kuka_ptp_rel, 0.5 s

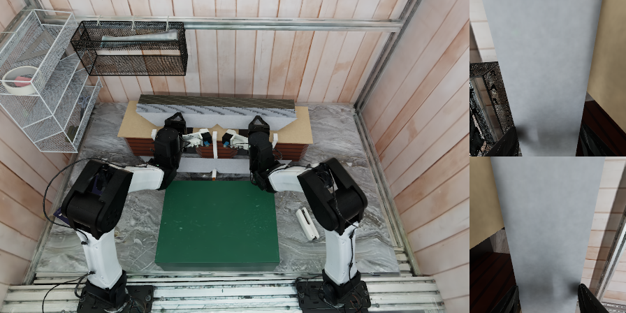R joints 31 115 61 44 33 -85, 506 -112 159, 99 -5 -15, 15 -1 99, 59. L joints -21 112 57 45 -18 87, 522 153 160, 98 -5 -17, -16 3 -99, 59. Camera -123 -11 898, 56 -2 -83, -2 -100 1

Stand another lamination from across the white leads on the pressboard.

R: PTP_REL {A1 -0.06, A2 -0.07, A3 -0.46, A4 0.20, A5 -0.02, A6 0.16}
R: GRIP(90.5)
L: PTP_REL {A1 0.00, A2 0.00, A3 -0.01, A4 0.63, A5 0.00, A6 -0.75}
L: GRIP(90.7)
